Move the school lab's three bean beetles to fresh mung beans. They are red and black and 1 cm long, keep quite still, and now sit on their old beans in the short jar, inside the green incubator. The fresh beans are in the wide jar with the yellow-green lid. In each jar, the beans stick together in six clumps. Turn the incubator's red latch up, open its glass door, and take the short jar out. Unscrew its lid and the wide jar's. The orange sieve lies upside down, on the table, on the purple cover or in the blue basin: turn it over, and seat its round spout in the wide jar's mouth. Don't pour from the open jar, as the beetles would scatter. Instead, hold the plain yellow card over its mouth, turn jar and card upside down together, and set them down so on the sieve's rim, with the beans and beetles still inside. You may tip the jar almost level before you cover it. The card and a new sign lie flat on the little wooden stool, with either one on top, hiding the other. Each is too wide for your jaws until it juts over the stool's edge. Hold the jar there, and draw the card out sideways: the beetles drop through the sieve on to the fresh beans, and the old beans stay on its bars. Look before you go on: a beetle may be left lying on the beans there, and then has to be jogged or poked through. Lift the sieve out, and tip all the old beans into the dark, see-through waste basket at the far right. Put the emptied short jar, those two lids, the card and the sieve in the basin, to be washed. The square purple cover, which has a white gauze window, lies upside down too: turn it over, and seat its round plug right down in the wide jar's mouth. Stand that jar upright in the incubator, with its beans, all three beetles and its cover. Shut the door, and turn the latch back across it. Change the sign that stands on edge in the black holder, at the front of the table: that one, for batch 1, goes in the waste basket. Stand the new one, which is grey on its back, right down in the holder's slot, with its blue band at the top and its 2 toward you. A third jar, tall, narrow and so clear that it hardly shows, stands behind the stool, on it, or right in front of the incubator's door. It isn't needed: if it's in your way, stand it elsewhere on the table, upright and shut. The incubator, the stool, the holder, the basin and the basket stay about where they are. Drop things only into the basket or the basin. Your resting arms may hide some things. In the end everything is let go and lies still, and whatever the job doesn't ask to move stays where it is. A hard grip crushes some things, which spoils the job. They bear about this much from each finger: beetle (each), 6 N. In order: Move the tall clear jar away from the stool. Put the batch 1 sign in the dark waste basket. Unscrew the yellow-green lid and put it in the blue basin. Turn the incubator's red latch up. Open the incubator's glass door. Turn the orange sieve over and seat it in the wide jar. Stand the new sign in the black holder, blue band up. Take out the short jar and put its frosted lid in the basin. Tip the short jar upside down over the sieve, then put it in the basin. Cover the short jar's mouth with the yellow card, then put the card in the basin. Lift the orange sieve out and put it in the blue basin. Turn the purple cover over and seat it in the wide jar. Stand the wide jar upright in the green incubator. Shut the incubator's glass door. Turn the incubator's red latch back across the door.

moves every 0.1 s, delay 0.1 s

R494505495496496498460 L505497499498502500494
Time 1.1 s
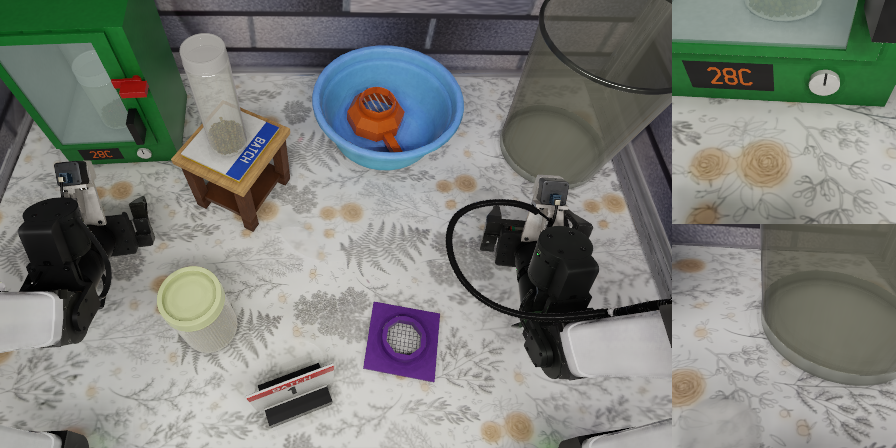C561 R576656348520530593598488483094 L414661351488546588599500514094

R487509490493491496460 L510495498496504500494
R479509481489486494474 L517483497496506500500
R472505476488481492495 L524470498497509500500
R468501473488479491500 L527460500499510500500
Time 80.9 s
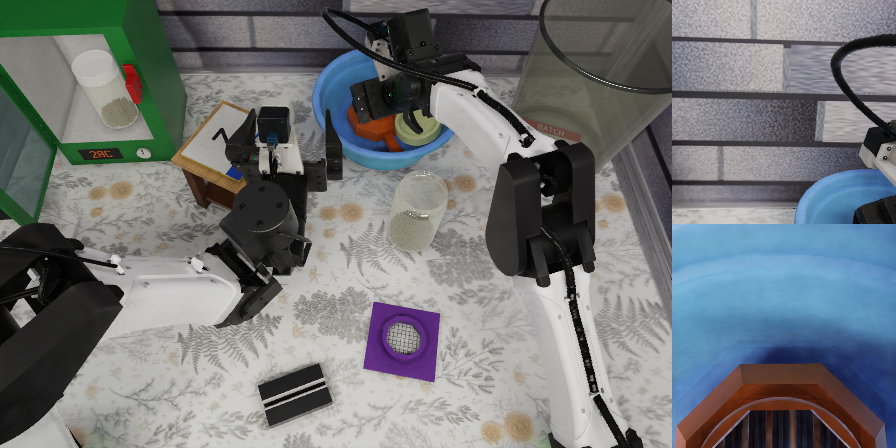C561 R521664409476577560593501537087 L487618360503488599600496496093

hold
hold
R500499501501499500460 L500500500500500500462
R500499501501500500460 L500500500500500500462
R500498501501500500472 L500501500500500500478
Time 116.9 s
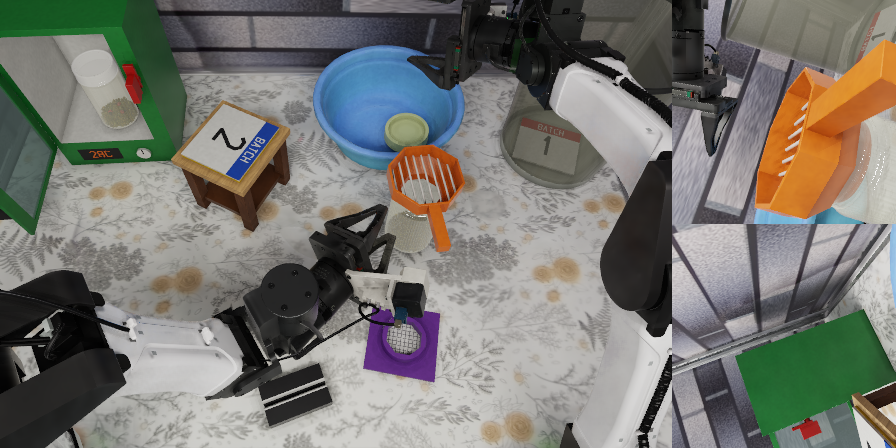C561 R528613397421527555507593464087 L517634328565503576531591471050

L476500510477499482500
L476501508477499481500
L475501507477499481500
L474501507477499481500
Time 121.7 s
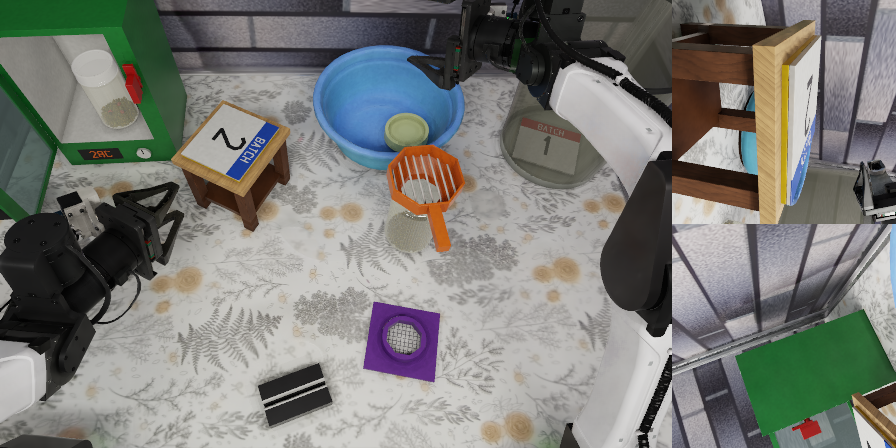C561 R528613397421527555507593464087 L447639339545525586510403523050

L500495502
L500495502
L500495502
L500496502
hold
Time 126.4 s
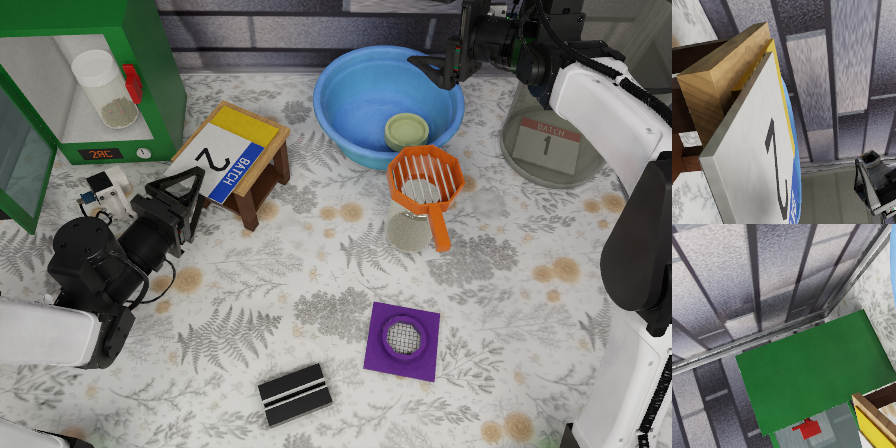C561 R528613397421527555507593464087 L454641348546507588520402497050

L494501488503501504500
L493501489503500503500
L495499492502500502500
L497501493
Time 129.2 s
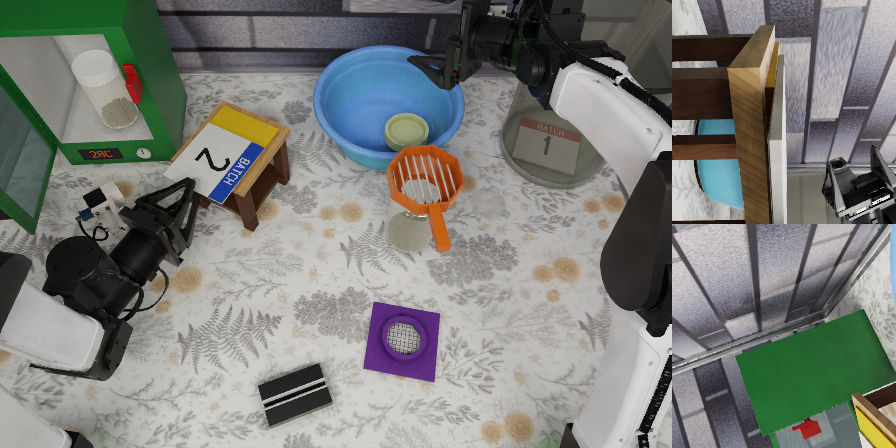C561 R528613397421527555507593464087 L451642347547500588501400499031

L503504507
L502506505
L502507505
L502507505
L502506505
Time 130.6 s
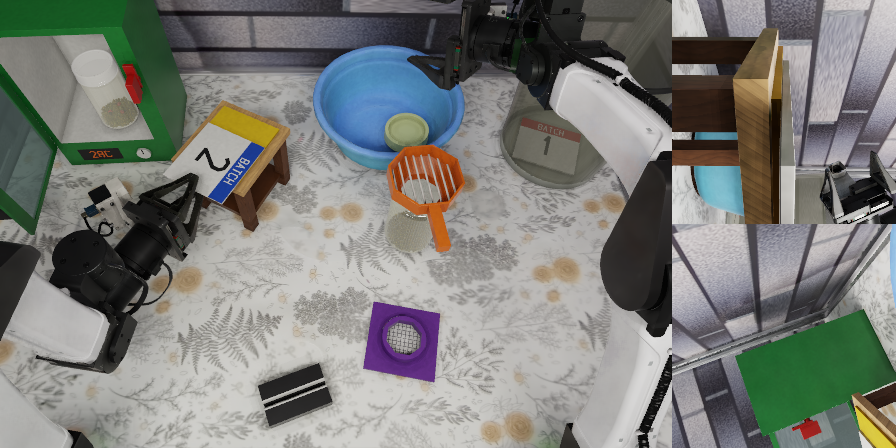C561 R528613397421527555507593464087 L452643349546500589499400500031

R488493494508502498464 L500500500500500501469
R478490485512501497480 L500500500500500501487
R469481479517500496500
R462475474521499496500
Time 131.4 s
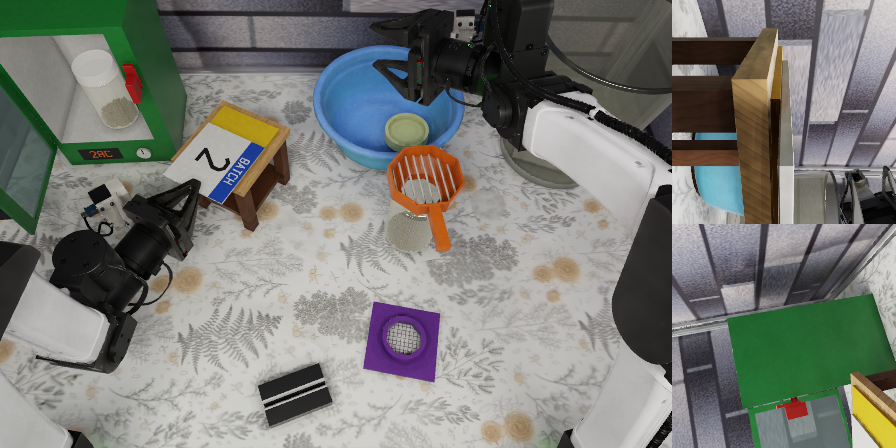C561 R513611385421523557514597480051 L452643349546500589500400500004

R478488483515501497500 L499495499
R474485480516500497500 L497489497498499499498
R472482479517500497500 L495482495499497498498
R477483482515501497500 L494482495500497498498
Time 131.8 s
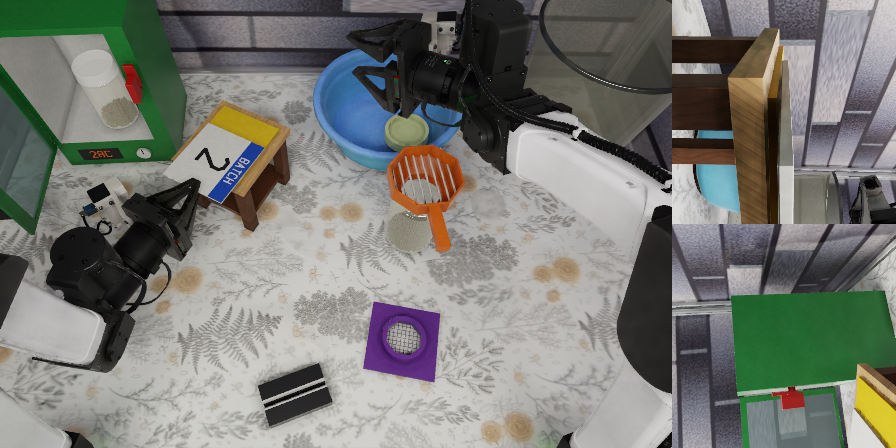C561 R506610378421519559518598491051 L452641348546502589500400502004

R476481482515500498500 L496473501503495495498
R478482482515501498500 L499471507503493492498
R478485481515501497500 L500463512505491490498
R475486479515500497500 L504454520509490488498
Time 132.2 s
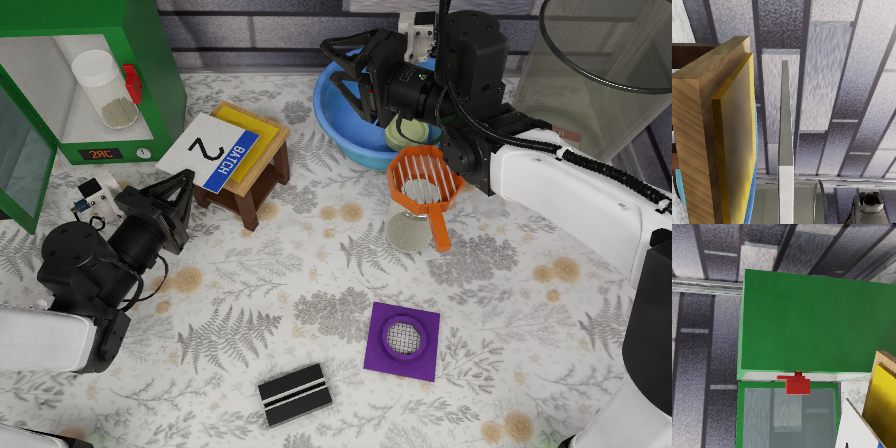C561 R497608372421516559521598502051 L452635349542500591497400501004

R473485480515500497500 L505452525510488486498
R476486482514500498500 L505458526509488486498
R477489489511501498500 L505464524507489487498
R481492496509501499500 L502473521505490488498
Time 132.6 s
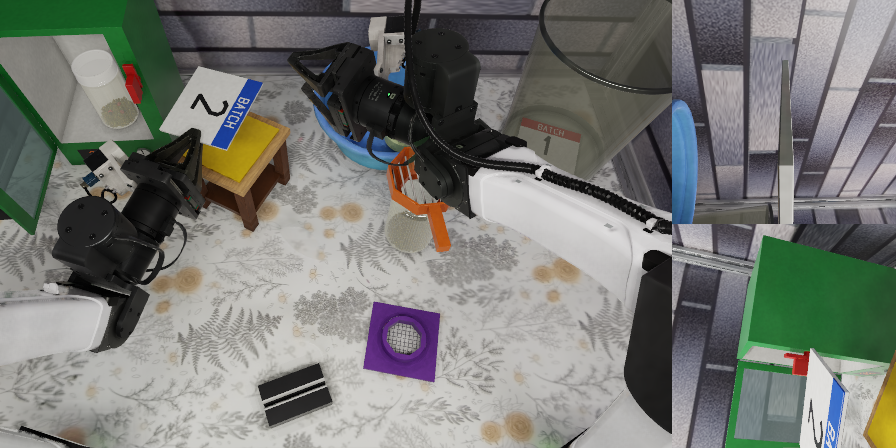C561 R488606365420513558524596513051 L456621356534487593487401490004

R484494502507502500500 L502476517505492490498
R485495505506501500500 L502479514504493491498
R485497506505501500500 L501483512504495493498
R486499507504501500500 L500487508503496494498
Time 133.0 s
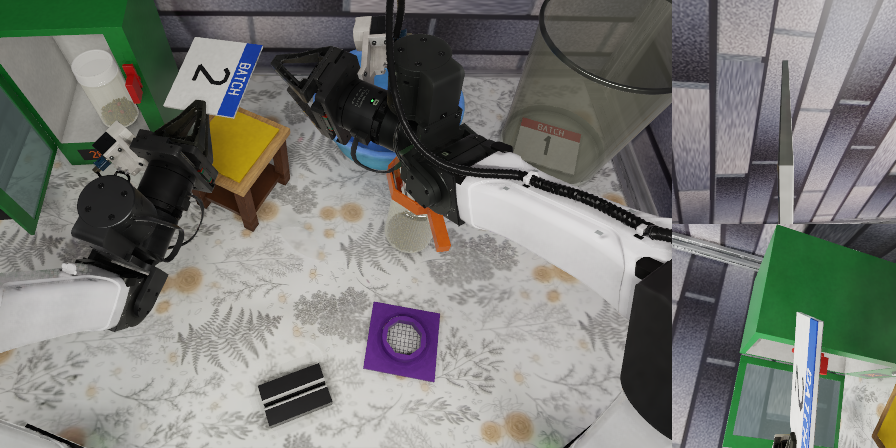C561 R484604363420511558526595518051 L458614361526480594481403485004

R489500506 L500490507503497495498
R491500506502500501500 L502490505503499496498
R492498506 L504489505504500496498
R491498506 L505487505504500496498
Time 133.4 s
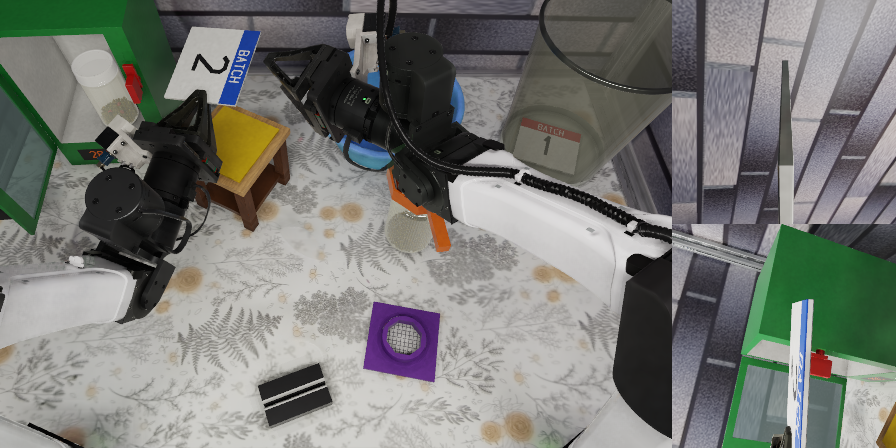C561 R482604364420510559526595519051 L459612363523478595479404483004

R491498506 L506487505504500496498
R491499505501499501500 L505487504504500496498
R492501504 L502491503503500496498
R492504504 L501494502502500497498
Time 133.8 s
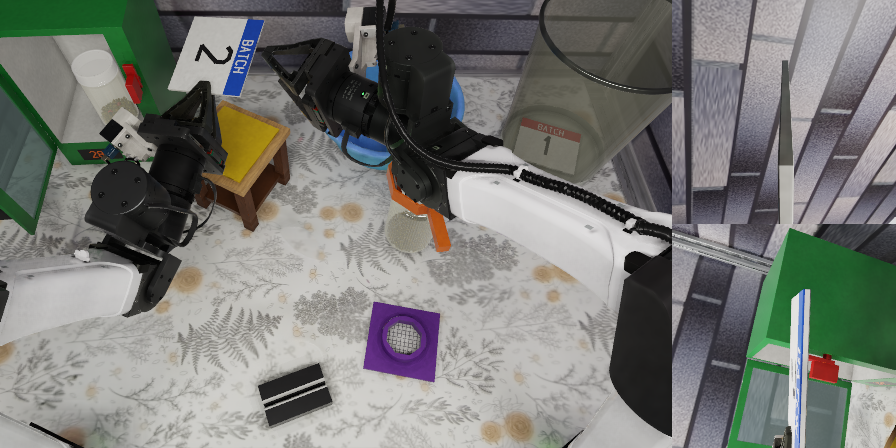C561 R482602365420509559525595520051 L460610364522476595478404481004

R492505503 L500495501502501497498
R492505503 L501495501502501497498
R493504503 L501495501502501497498
R494503502 L501495501502501498498
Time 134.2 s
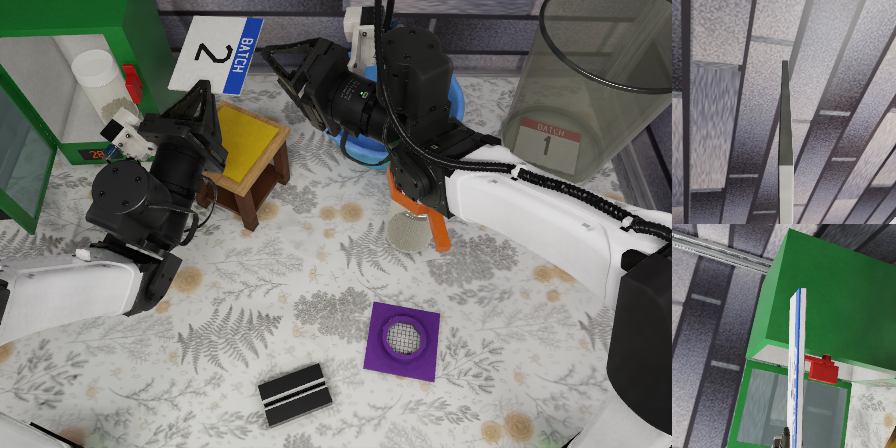C561 R481603365420509559525595520051 L460610364521476595477405481004

R496500501 L500495500
R498497500 L500494499
R499495500 L500496499
R500497500 L500497500
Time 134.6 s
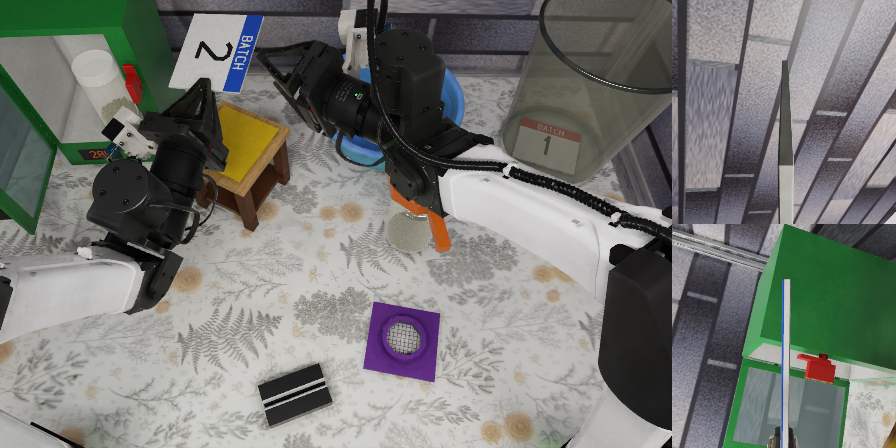C561 R480604366419509558525595520051 L460609364521475594475405480004

hold
hold
hold
hold
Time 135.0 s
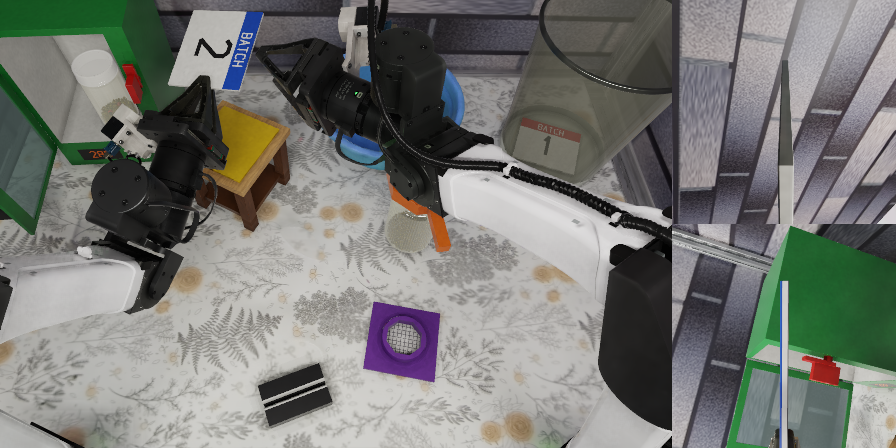C561 R480603366419508558525595521051 L460608364521474594475406479004

hold
hold
hold
hold
R497502503498500499485
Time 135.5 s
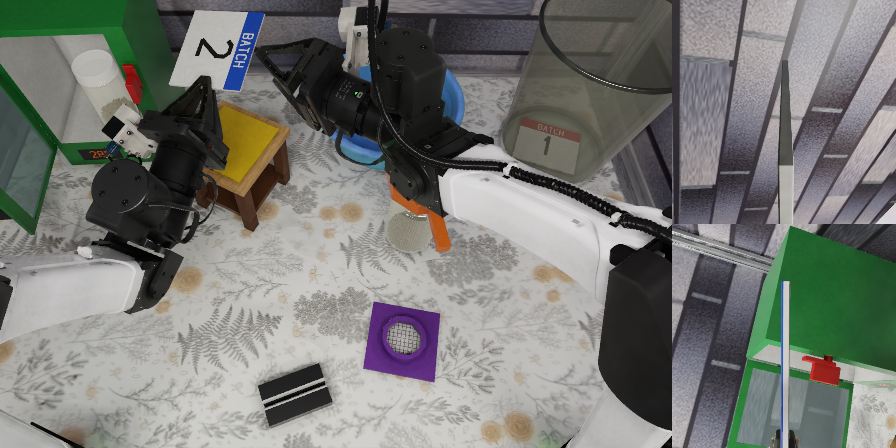C561 R480603366419508558524595521051 L461608364522474594475405479004

R494504505498500498485
R487504510498500498491
R484507511497500498500
R486509511497501498500
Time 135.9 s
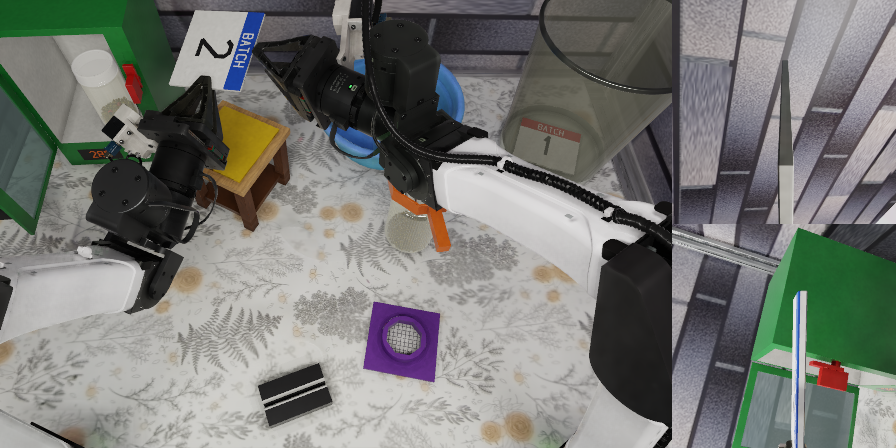C561 R478602367419507558524595522036 L461608364522474594475405479004

R489511510496501498500
R492509509497502498500
R493507509497502498500
R494507508497502498500
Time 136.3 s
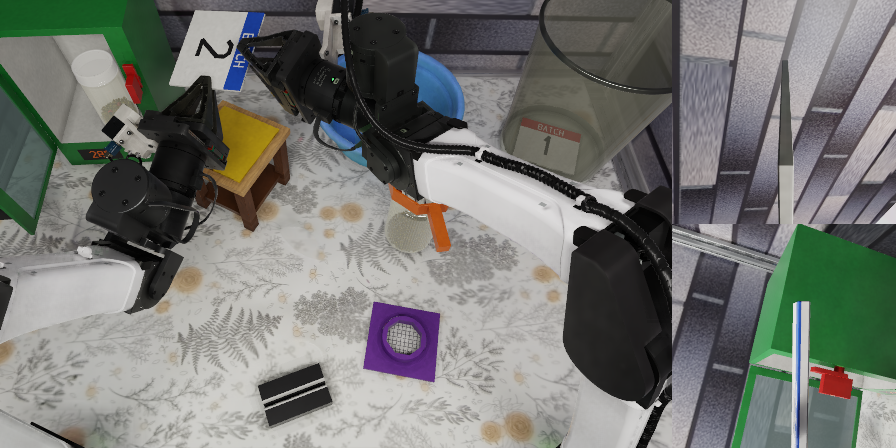C561 R473603370418508557524595521036 L461608364522474594475405479004

R495507507497502498500
R495507507498501498500
R494506507499501498500
R495506506
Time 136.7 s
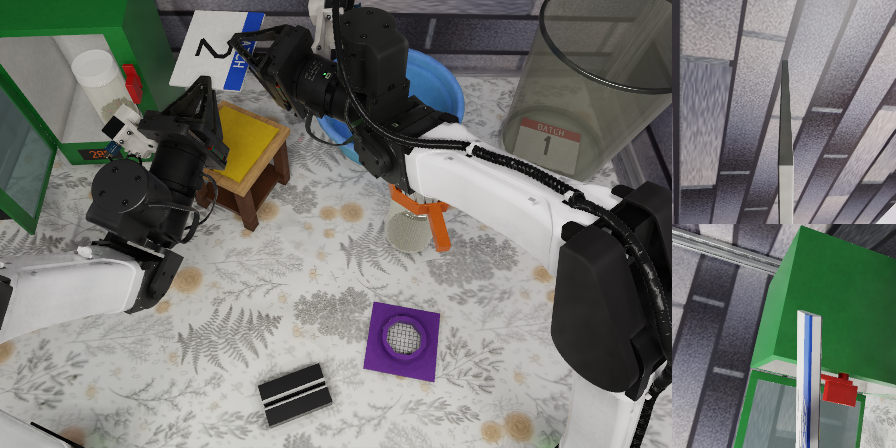C561 R471602371418507557523595521036 L461608364522474594475405479004

R497506504
R500507503
R501507503
R501507503
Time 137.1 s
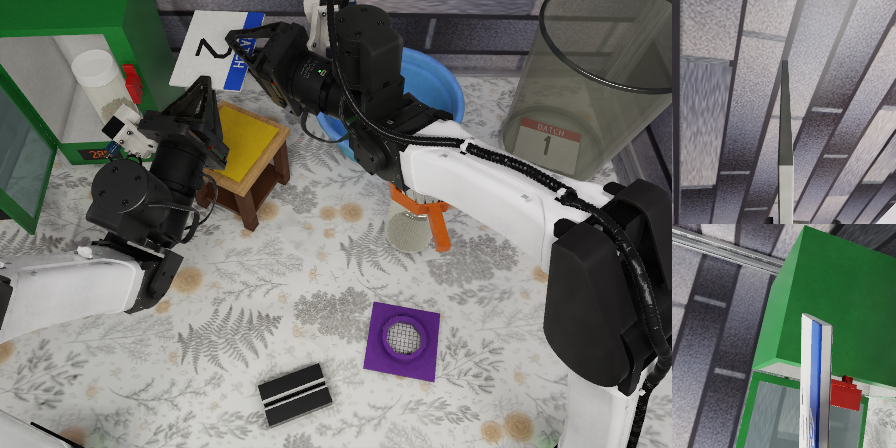C561 R470602372418507557523595522036 L461608364522474594475405479004

R501507503
R501507502
R501506502
R501503501
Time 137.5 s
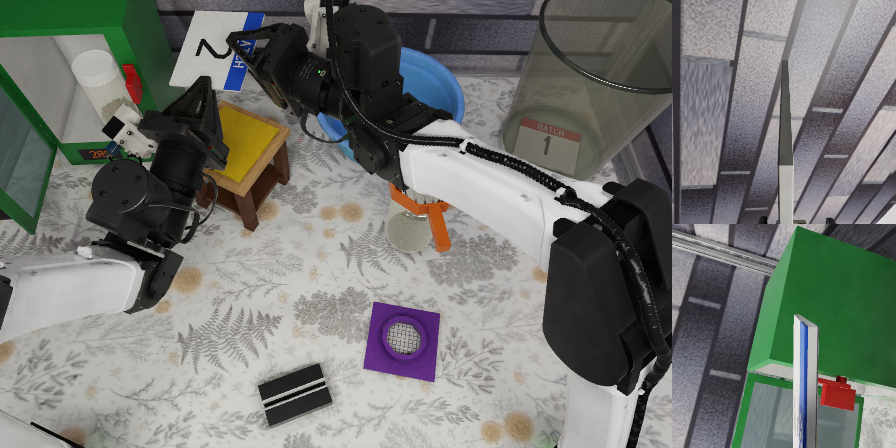C561 R470603372419509558524595520036 L461608364522474594475405480004

hold
hold
hold
hold
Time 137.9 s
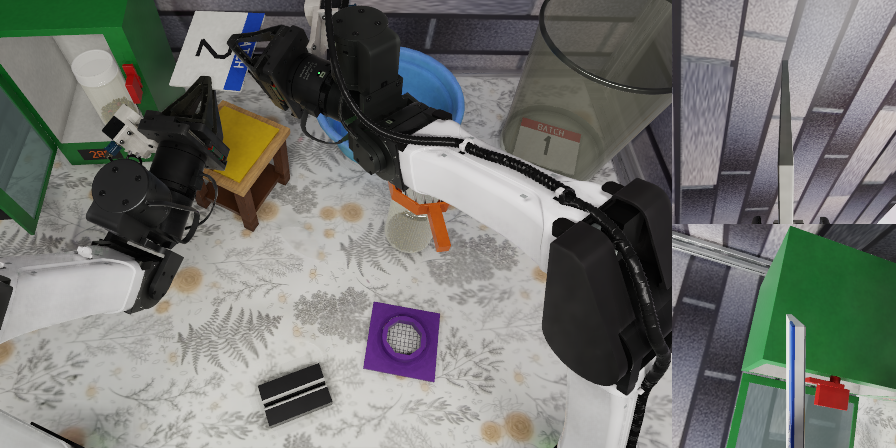C561 R470604373419510558525595520036 L461609364522474594475405480004

R500499500500500501465
R500499500500500501465
R500499500500500501486
hold
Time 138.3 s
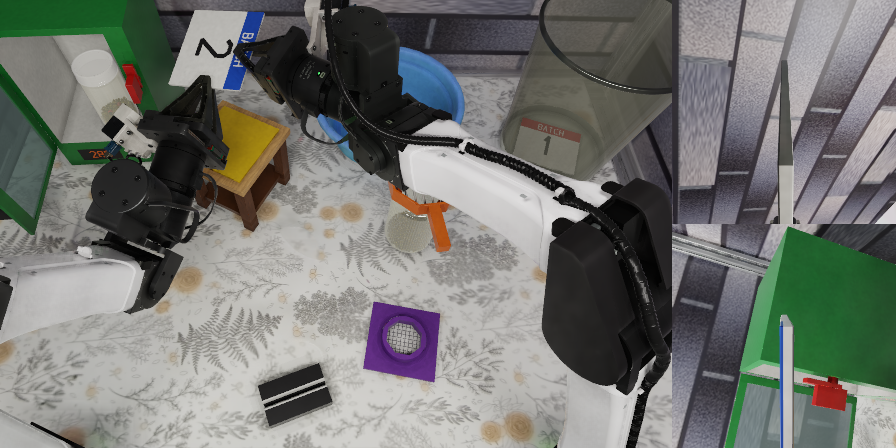C561 R470604373419510558526595520004 L461608364522473594474406479004

hold
hold
hold
R500498499
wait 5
L500501500500500500540
L500501500500500500540
L498498493501500499540
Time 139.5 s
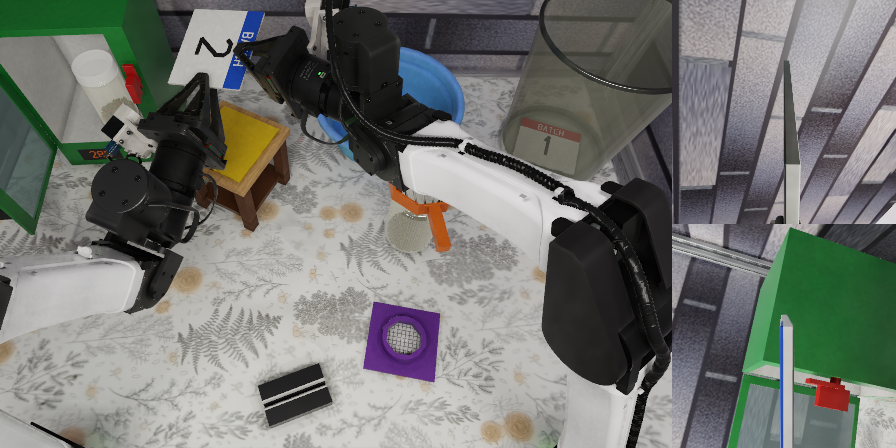C561 R470603373419509558524595520004 L461608364522474594475405479028

R500502499 L496496486503500499540
R500500493502497497498 L492501476503499501539
R501498487505495496498 L489502467503498503520
R504502479508490492498 L485501469503498508500
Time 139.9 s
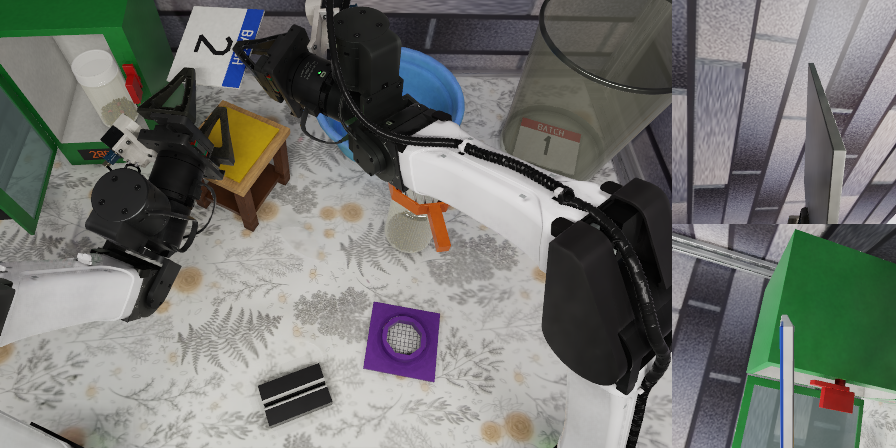C561 R470604373419508558524595520004 L459613361522477595478404482084

R507502473511487489498 L483500475503498513500
R509496465514483487498 L481501485503497517500
R509492459516481486498 L480505492502496520500
R511493458517480486498 L481508495501495521500
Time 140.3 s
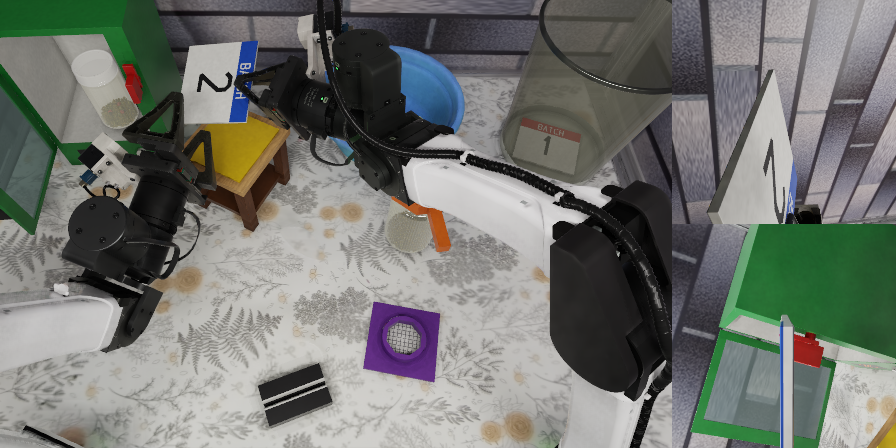C561 R470611365413515547531591528004 L455615355523479595491402481085

R512499458516480485498 L481509495500495522500
R511506458515480484498 L481508494500495522500
R512511458514479483498 L480507494501495522500
R511512456514479483498 L480507494501496522500
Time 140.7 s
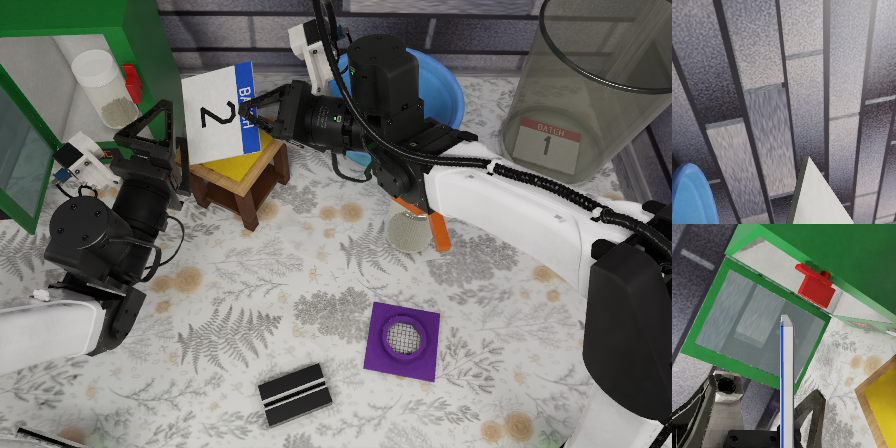C561 R472613354408521533535581547004 L449618355521485597513402482085

R512511454514479483498 L480509494500496522500
R511510453514478483498 L481509494500496522500
R510509451514477484498 L482507494501495522500
R510507452514478484498 L482508494501495522500
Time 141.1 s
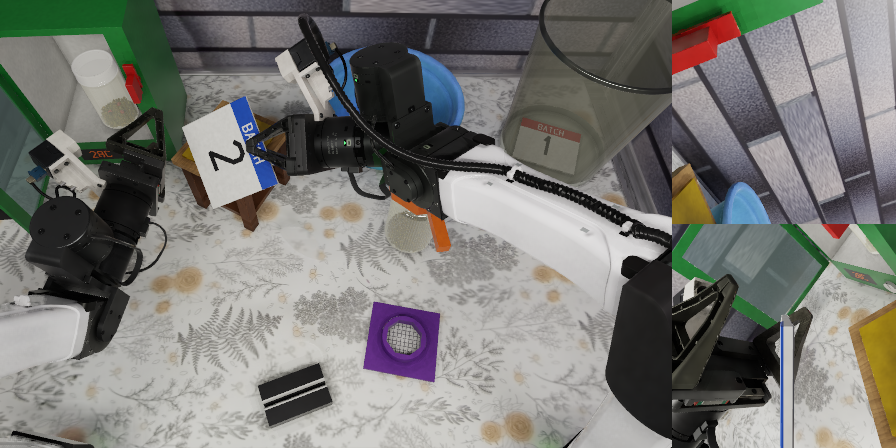C561 R474617343407532519537568563004 L442622355519490598534407484085

R510504452514478485498 L480508494501495522500
R510504453514478484498 L479507494501495522500
R512503455515478484498 L479505494502495522500
R513503456515479484498 L481506494501495522500
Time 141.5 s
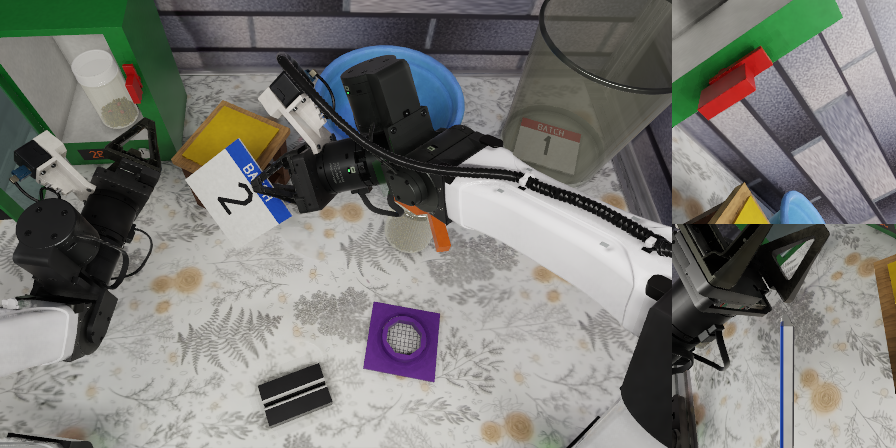C561 R476623332411545506533554577004 L436625355515495599554417488085

R514503456515479484498 L481507495501495522500
R515503456514480484498 L481508495501495522500
R515503457514480484498 L480509496501495522500
R516504458514480483498 L479508496501495522500
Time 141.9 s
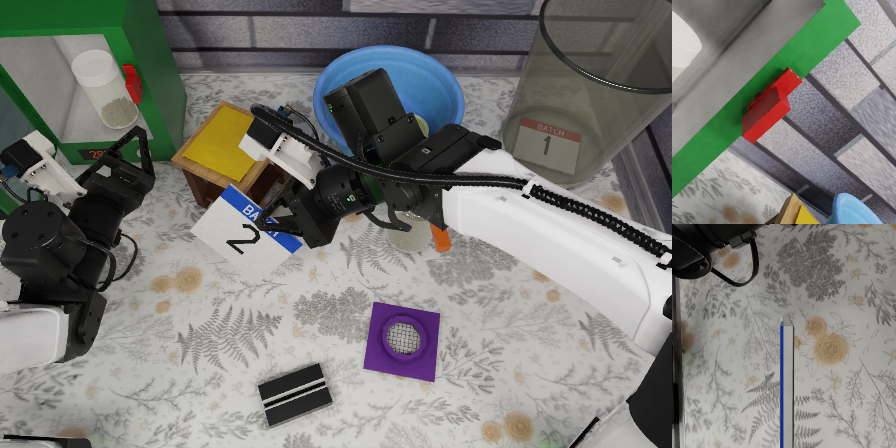C561 R478627321418558496523539589004 L430628354511498599571430491085

R517504458513480483498 L480507496502495522500
R518504459513480483498 L480506496502494523500
R519504459513480483498 L480506495502494523500
R519503459513480483498 L480505496502494523500
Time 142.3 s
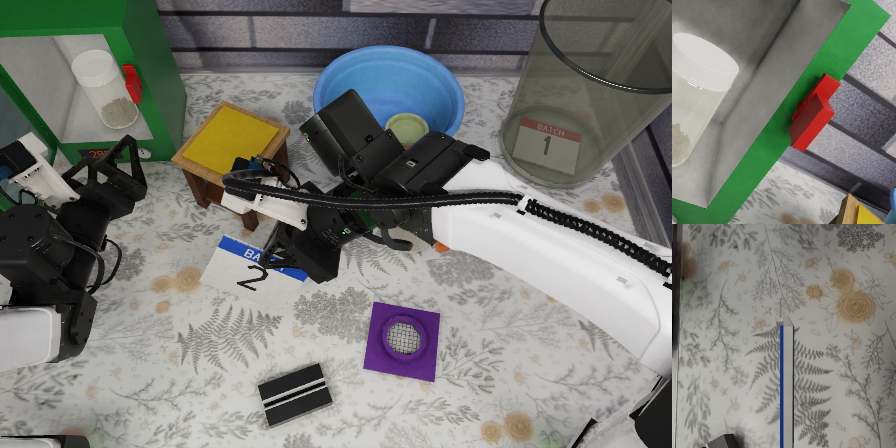C561 R480632310430570490510524596004 L424631354506501600585447496085

R519503459513480483498 L479505496503494522500
R520503460513480483498 L479505496503494522500
R522504460512481483498 L480505495503495522500
R523505461512481482498 L480502495503495523500
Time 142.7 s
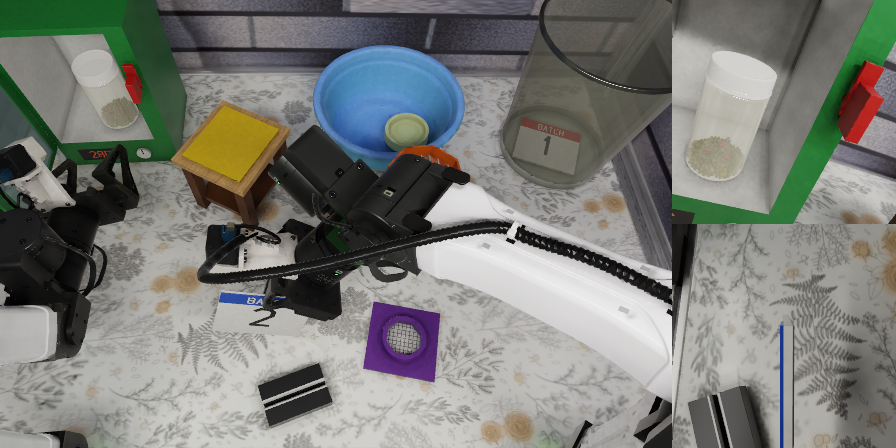C561 R481636298444582487493511599004 L417635354499503600594467501085

R523507461511482482498 L480501495503494523500
R522509464510483483498 L481501496503494522500
R522510468509485484498 L482502497503495520500
R522508476506489487498 L485500497503496515500
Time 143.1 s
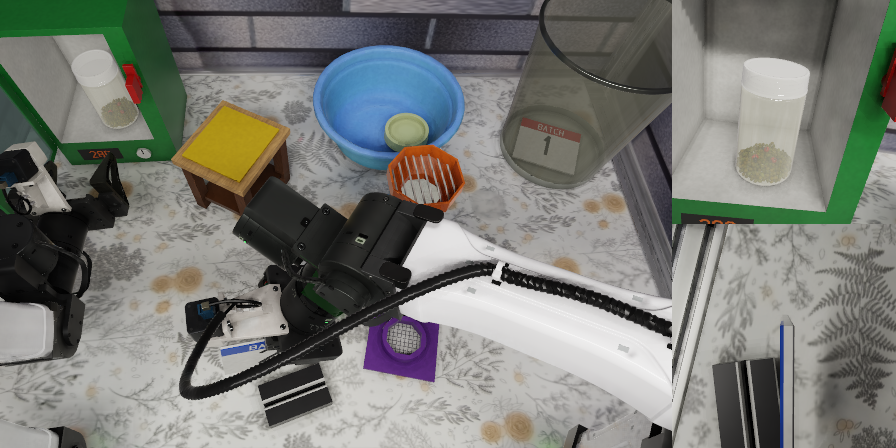C561 R483640288457590488475501597004 L411638354494502600599488506085

R520511483504492490498 L488496501504496511500
R517512488502495493498 L491493505504497508500
R514511490501496494498 L492492508504498506500
R510507491501496497498 L491490509505497504500
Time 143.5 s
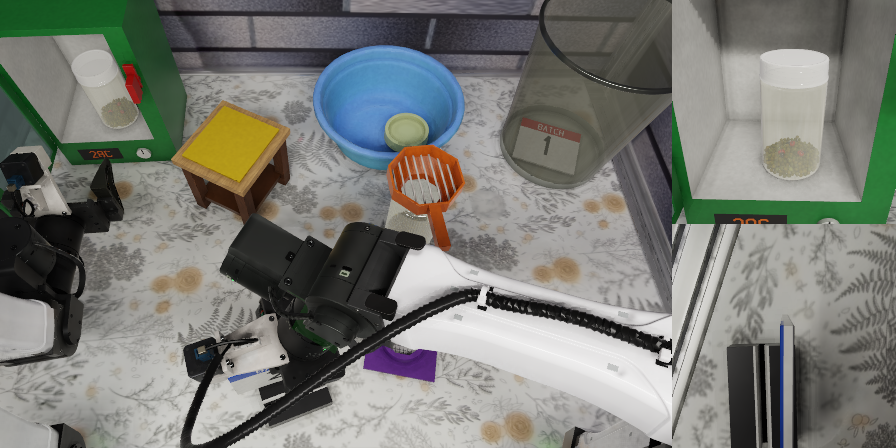C561 R485645284465593490468499595004 L409640355492503600600499508085

R508503493501497498498 L491489507505497503500
R509504493500498497498 L493492506504498501500
R511504493499498496498 L494493506503498500500
R512504492497499495498 L495494508503498499500
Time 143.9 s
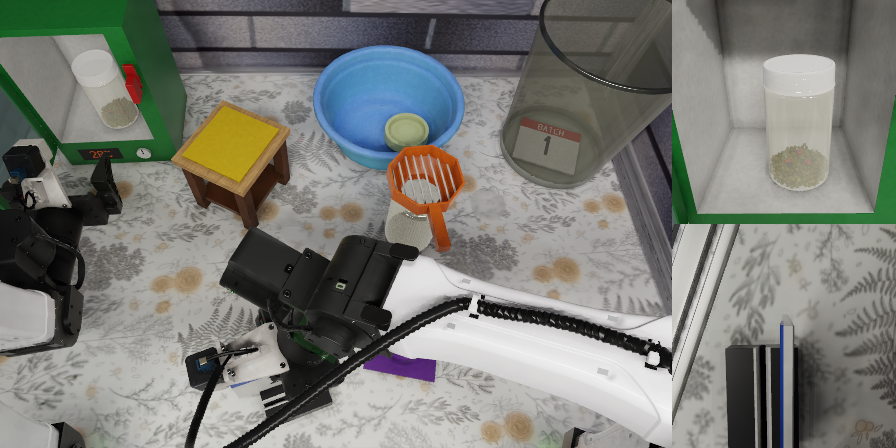C561 R484647283465593491467497594004 L407640358491501600600502509085

R514506492497499494498 L496496508502498498500
R514505492497499494498 L496498505501498498500
R513505492497499495498 L497498502501498498500
R513503492497499495498 L497498500501498498500
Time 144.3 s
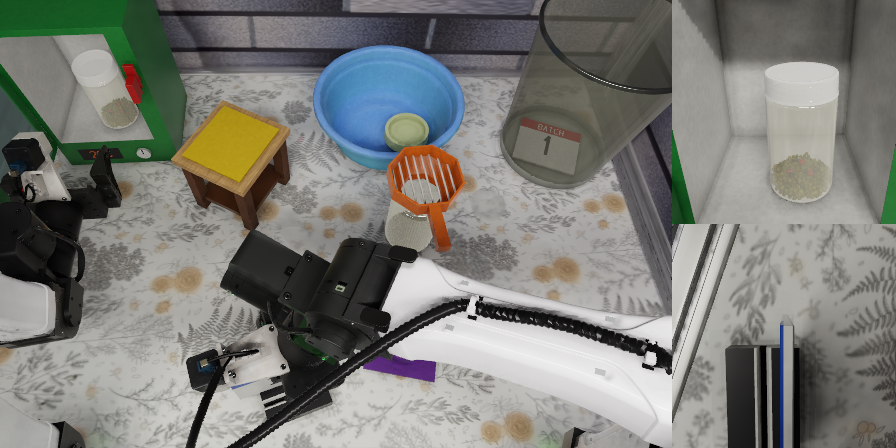C561 R484648283465593491467497594004 L407639360491501600600502509085

R512503493497499495498 L497498500501498498500
R512501493497499495498 L497498500501498498500
R512501493497499495498 L497498500501498498500
R512501493497499495498 L497498500501498498500
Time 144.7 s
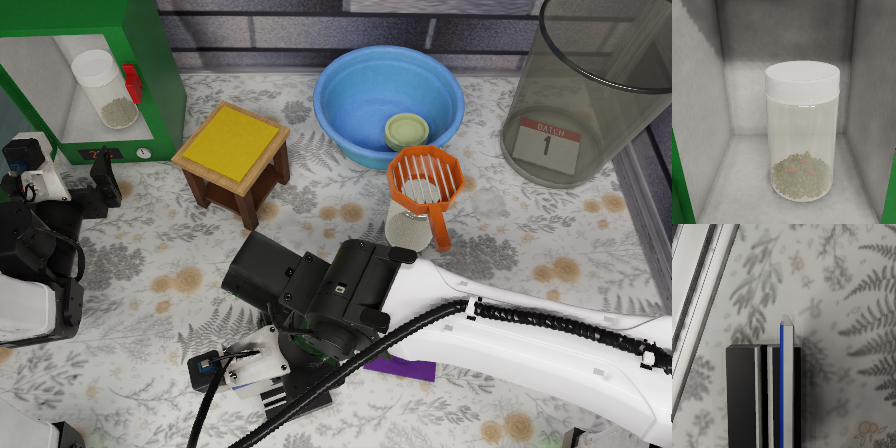C561 R485649283466593491467497594004 L407639360491501600600502509085

R510501494497499496498 L498498500
R507500495498499497498 L498498500
R504499497 L499498500
R501498498 L500498500
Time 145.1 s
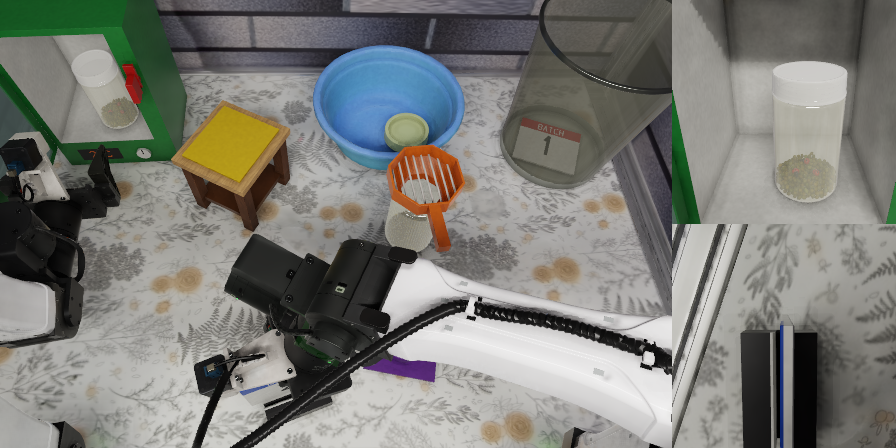C561 R488650281470595488466501594004 L406639360489501599599500511085

R499497499
R498497500
R497497500
R497497500
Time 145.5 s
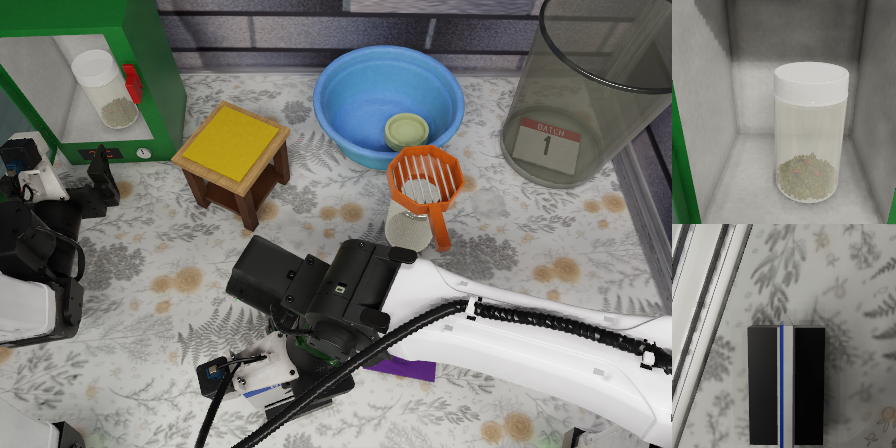C561 R488650281471595488466502594004 L406639360489501599599500511085

R497497501
R498497501
R498497501
R498498501
R498498501
R498498501
R498498501
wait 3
